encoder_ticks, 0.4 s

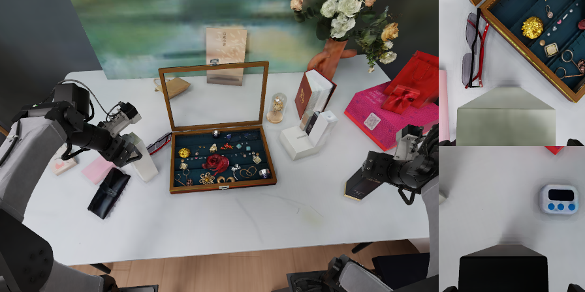R joints -39 65 54 -45 -6 -10, 247 -449 165, 50 -26 -83, -45 -89 0, 84. L joints 4 94 85 -61 23 45, 372 245 177, 33 -35 -88, -71 -70 2, 85. Camera -13 0 696, 58 -3 -82, -7 -100 -2
1608,2789,2668,1540,1984,1935,84,2093,3117,3013,1357,2309,2559,85

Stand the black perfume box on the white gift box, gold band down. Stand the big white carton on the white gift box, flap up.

1620,2801,2665,1544,1989,1953,85,2091,3124,3016,1363,2306,2555,86
